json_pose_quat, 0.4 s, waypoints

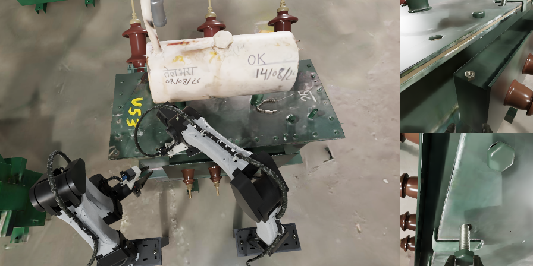R 334 -27 43, 16 -17 -97, 96 26 11, 15. L 275 165 -46, 59 -78 -22, -80 -59 -6, 22. Camera 58 -22 803, 38 -2 -92, -10 -100 -1
{"right": {"position": [0.334, -0.027, 0.043], "rotation": [0.115, 0.607, 0.786, -0.019], "gripper": 0.015}, "left": {"position": [0.275, 0.165, -0.046], "rotation": [0.261, 0.689, -0.368, 0.567], "gripper": 0.022}}

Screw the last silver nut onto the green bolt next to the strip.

{"right": {"position": [0.336, -0.026, 0.025], "rotation": [0.110, 0.606, 0.787, -0.026], "gripper": 0.000}, "left": {"position": [0.275, 0.166, -0.046], "rotation": [0.261, 0.690, -0.368, 0.566]}}
